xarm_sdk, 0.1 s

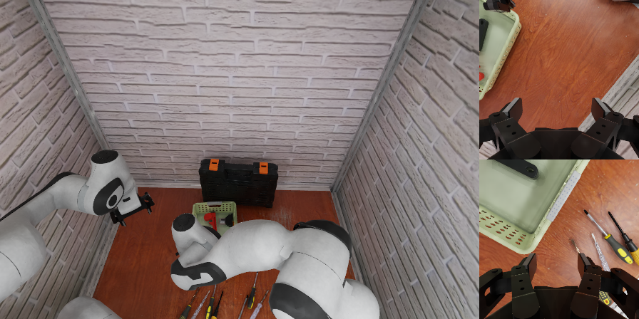R 268 116 130, -2 0 -100, -80 -60 1, 51. L 370 326 314, 0 0 -100, -57 82 0, 85. Camera -121 -52 1157, 69 0 -73, 2 -100 1
right.set_servo_cartesian([267.6, 116.2, 130.4, 179.2, 0.9, -53.2])
right.set_gripper_position(509)
left.set_servo_cartesian([370.1, 325.6, 313.6, 179.8, 0.1, -145.2])
left.set_gripper_position(850)

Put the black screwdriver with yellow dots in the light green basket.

right.set_servo_cartesian([222.6, 123.1, 133.3, 179.6, -0.1, -46.7])
right.set_gripper_position(508)
left.set_servo_cartesian([370.0, 325.5, 313.6, 179.7, 0.0, -145.2])
